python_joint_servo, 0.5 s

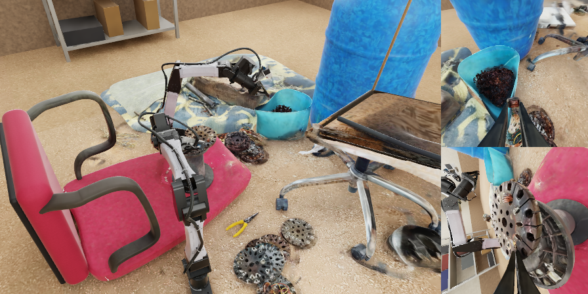R joints 96 92 96 -49 39 115, 59 5 326, 56 62 -55, -27 -49 -83, 0. L joints -16 105 107 -37 -4 -2, 516 293 316, 82 -14 -56, -18 -98 -2, 15. Camera -88 -1002 1112, 21 75 -63, 96 -27 0
right.servo_j([1.683, 1.605, 1.671, -0.847, 0.686, 1.999])
right.gripper.move(0.000)
left.servo_j([-0.272, 1.836, 1.871, -0.643, -0.077, -0.033])
left.gripper.move(0.015)

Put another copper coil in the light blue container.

right.servo_j([1.675, 1.617, 1.643, -0.854, 0.679, 1.992])
left.servo_j([-0.205, 2.084, 2.085, -0.585, -0.180, -0.099])
left.gripper.move(0.010)
